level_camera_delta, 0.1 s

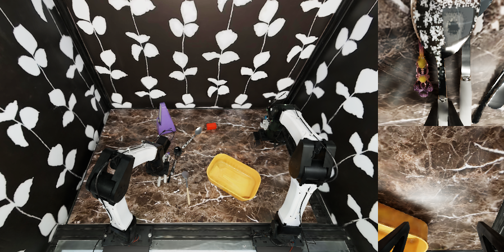R 388 753 495, 0 100 -1, 100 0 -2, 92. L -141 864 386, 0 100 0, 100 0 -9, 12. Camera 877, 1 77 63, 100 -1 0

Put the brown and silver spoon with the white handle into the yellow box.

R500500500 L498503495499501501493
